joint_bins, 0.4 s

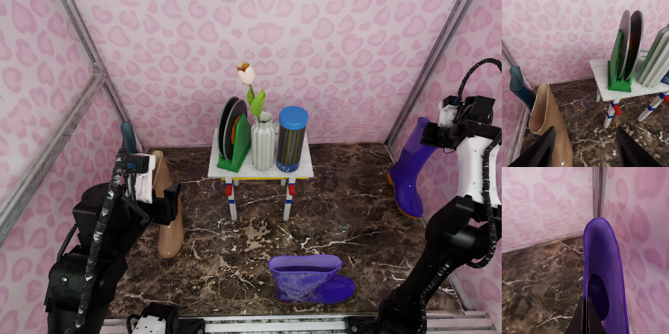R joints -27 114 120 -50 -14 -6, 499 -512 283, 73 -10 -68, -22 -97 -10, 3. L joints -11 44 77 -52 1 0, 230 255 416, 92 -20 -34, -21 -98 0, 63. Camera -119 55 892, 64 1 -77, -1 -100 -2

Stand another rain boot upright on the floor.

128 126 127 130 128 128 0 128 128 128 128 128 128 175
